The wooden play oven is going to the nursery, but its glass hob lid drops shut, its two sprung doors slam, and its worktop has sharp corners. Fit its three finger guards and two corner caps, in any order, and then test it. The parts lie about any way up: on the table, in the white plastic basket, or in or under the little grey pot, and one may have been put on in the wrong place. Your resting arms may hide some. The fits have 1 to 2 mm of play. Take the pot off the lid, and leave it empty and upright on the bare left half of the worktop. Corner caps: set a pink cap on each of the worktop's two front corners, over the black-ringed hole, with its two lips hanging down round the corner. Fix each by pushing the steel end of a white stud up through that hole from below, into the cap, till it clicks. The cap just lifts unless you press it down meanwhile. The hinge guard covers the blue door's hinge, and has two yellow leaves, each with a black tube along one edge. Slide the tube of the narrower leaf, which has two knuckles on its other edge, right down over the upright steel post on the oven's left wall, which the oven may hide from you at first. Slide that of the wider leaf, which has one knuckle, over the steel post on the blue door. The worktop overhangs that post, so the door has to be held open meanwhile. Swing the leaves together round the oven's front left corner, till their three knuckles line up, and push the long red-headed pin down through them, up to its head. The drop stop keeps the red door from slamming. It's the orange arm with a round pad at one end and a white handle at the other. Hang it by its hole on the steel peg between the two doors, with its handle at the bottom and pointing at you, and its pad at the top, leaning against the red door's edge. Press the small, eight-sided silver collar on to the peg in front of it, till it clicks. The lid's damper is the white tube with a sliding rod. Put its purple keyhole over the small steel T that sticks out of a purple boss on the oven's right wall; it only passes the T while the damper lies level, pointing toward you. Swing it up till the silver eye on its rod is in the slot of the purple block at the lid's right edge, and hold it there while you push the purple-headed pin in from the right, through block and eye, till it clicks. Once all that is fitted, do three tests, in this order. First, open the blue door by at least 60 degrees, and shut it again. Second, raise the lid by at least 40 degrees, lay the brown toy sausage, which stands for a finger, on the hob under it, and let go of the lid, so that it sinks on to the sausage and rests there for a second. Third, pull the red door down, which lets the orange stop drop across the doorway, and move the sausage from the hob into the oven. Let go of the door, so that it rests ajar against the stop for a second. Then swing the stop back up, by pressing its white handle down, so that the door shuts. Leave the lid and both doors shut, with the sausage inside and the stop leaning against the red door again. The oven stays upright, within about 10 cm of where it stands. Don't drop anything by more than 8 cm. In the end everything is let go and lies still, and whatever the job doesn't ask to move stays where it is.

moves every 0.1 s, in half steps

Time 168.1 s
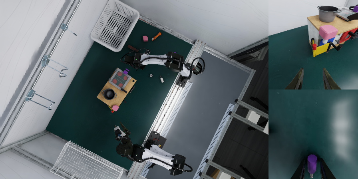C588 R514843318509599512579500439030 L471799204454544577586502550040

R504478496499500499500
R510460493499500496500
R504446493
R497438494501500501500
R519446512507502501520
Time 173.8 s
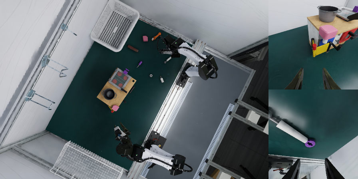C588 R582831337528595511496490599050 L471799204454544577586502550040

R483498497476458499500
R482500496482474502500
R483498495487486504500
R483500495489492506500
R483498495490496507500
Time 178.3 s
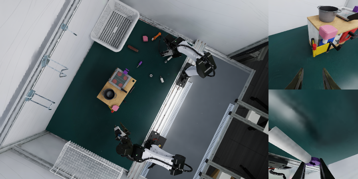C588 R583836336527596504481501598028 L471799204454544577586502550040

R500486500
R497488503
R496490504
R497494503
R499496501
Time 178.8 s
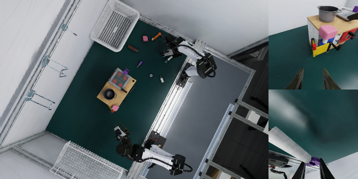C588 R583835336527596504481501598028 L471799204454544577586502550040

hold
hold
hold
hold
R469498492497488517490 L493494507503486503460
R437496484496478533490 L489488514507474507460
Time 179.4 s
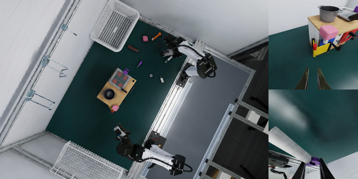C588 R582834336524597504479501598028 L471799205453544577586502552010

R403490473495464551490 L499484533510468510482
R379486467497452564490 L504482542514464511500
R372484460497448569490 L506482548516466512500
R371486456497446569490 L505484544519464512500
R370486453497446569490 L504480542519462512500
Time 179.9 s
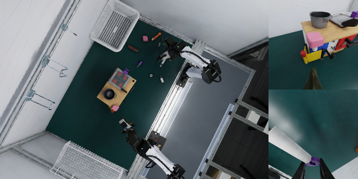C588 R563829330486599506455488589028 L478799218445538574581504558000

R368482453497444569490 L504474542520462514500
R365476456500444572490 L504468545523462514500
R362470456500444575490 L502470547526460514500
R363466454501444576490 L509478554527458512500
R363460454503444578490 L515476559529456514500
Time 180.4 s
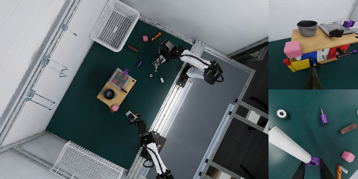C588 R544826323453588496439470573028 L486797231437529572576504565000

R365458453503444578490 L527472570530454515500
R368456450501442579490 L531468577531452514500
R372456448501442579490 L538454593537452516500
R377454445501442579490 L543448603538452518500
R384452444503444578490 L551458608536454518500
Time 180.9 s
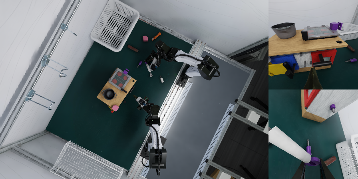C588 R520821314425561474436443552028 L500801256423518562564508577000

R390450444504444576490 L557466611531456516500
R400450445504446573490 L555472601527460515500
R406450445503448572490 L551480591521466512500
R411448448503450569490 L536488563513474510500
R411444451503452569490 L525494543507480507500
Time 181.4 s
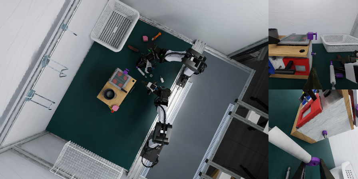C588 R503819306419533451446424536028 L512799279414503551551502586000

R424450455501458559490 L510496518504486504500
R436462457498462551490 L504500507501492501500
R456476465496472535490 L501502499499494501500
R468490472498478523490 L501504499
R486492480497486514490 L501504499
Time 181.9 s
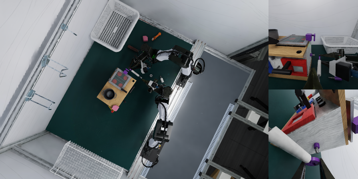C588 R492817301423516438458414529028 L513798280413502549549501587000

R494492483499490510490 L501504499
R498496484499492507490 L501504499
R500500486497492506490 L503504500
R500500486497494506490 L501504501
R500500486499494504490
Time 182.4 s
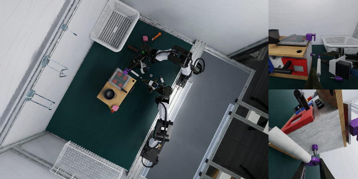C588 R491816300424514436460413528028 L513799280412502547547502588000

R500500489499496504490
R501500493
hold
hold
hold
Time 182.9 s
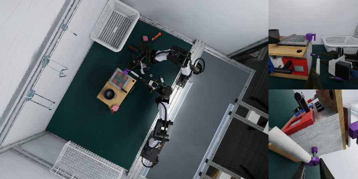C588 R491815299425512435462412528028 L513799280412502547547502588000

R503504500
R503504500
R503506500
R503504500
R501504499
hold
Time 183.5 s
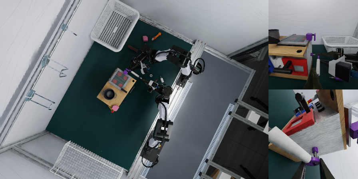C588 R491816299425512435461412528028 L513799280412502547547502588000

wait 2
R490502502500498497490
R482504505499496496490
R470502508
R465498510
R475496506
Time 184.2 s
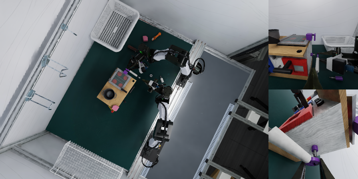C588 R488817300426513434459414529028 L513799280412502547547502588000

R484494502
R492494500
R492494500
R493492502501496504490
R493492502501496504490
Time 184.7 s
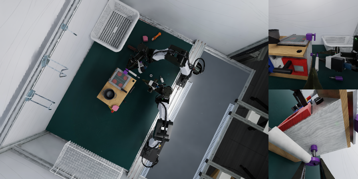C588 R487817301426513434458414529028 L513799280412502547547502588000

R494494500
hold
hold
hold
hold
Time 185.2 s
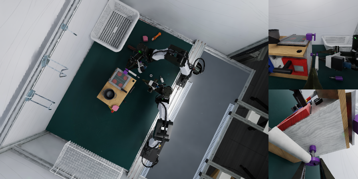C588 R486816301427513433459413528028 L513799280412502547547502588000

R499498501
R497498503501502501490
R494500497
R491500492
R487500487
R486498489
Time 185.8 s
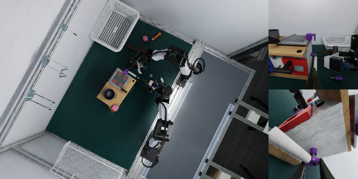C588 R486816299428513432459413527028 L513799280412502547547502588000

R486498495500506500490
R484498490
R487498485
R488498486499502501490
R493498493
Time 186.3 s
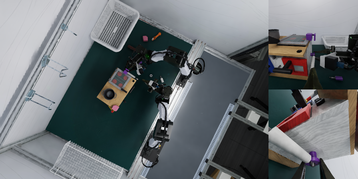C588 R484816297427513433459413527028 L513799280412502547547502588000

R496498496
hold
hold
hold
hold
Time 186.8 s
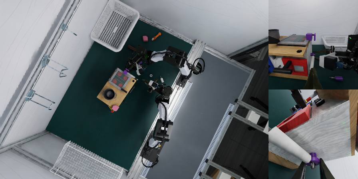C588 R484816297427512432459413528028 L513799280412502547547502588000

R503506500487502479490
R506514500474502461490
R507514498467502448490
R510514498462502441490
R511512497462502438490
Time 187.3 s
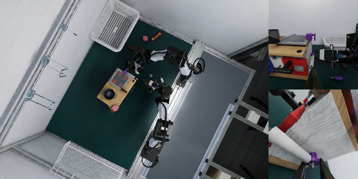C588 R483817297430516431445426539028 L513799280412502547547502588000

R511512497462502438490
R511512497464502440490
R511510497464502440490
R513510496464502440490 L500496500503500500500
R514510497465502438490 L500490500504500501500
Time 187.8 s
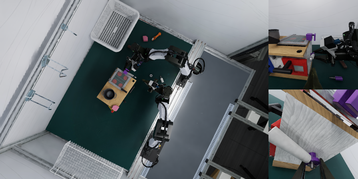C588 R483817297436521427427454551028 L513798280412502547547501588000

R514510497465502438490 L483494512509498506500
R514508497464502440490 L464502523509496511500
R514506497464502443490 L450514529507492513500
R514506497462500444490 L435518529506490514500
R511504497465498450490 L434512531506490514500
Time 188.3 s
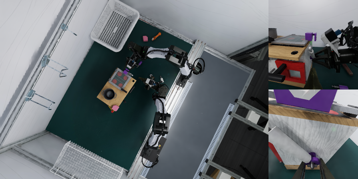C588 R483817297442526423419489557028 L506803285409495542542500591000

R508502500467498454490 L440508534506492514500
R504500501478500471490 L443516533503494514500
R500498503490500487490 L440524534502494513500
R501498504496500496490 L459518522499496510500
R501498504 L478508512497500506500
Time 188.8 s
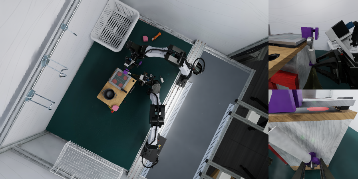C588 R483817297445526420418505558028 L495808291407489536536500593000

R500498503 L496496504
R501498504 L500490506
R500498503 L501490504
R500498503 L501490504
R501498504 L500492503
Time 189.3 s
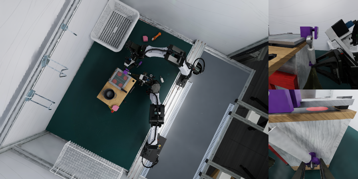C588 R483817297446526420418506557028 L495808291408489537537501593000

R500498503 L499492501
L500494500
L499494499
L497494497
L497494497
L497494497
L497496497
L497496497
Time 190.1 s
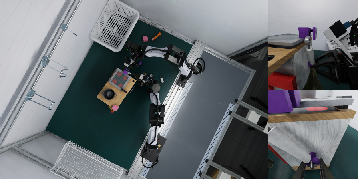C588 R483817297446526420418507557028 L495808292408488538538501593000

L497496497
hold
hold
hold
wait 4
R504498499497498497490
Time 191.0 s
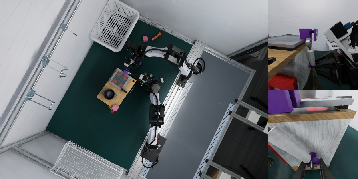C588 R483817297446526420418507557028 L495807292408488538538501593000

R507500498494496492490
R507500498490496487490
R506500497488498483490
R508500497487500479490
R508500497484500476490
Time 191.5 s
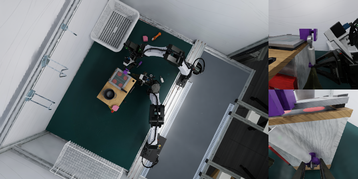C588 R483817297449526418418514556028 L495807292408488538538501593000

R508502497481500473490
R507502496478500471490
R506502497480500472490
R504500499483502475490
R503500500490502482490
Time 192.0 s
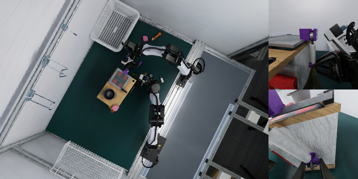C588 R483817297452524416420528554028 L495807292408488538538501593000

R501500499496502490490
R501500499497500494490
hold
hold
hold
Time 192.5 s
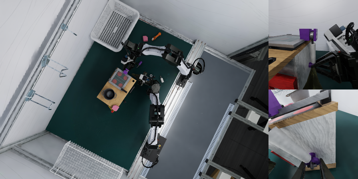C588 R483817297452525416421531553028 L495807291408488538538501593000

hold
L487500507
L478500515499502501500
L476498516
L475494517
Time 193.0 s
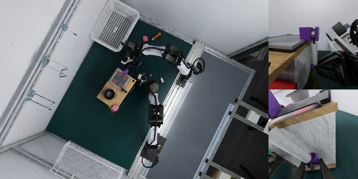C588 R483817297452525416422532553028 L492808292408489537536504593000

L481490520
L483488520504504501500
L483488520504504501500
L485488519506502500500
L486492517
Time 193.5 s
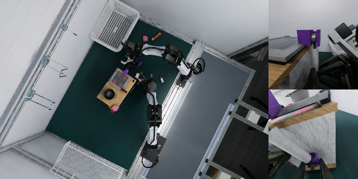C588 R483817297452525416422532553028 L488806293408488536536504593000

L488492516
L488494516
L492494514
L496494513506502500500
L499494513506502500500
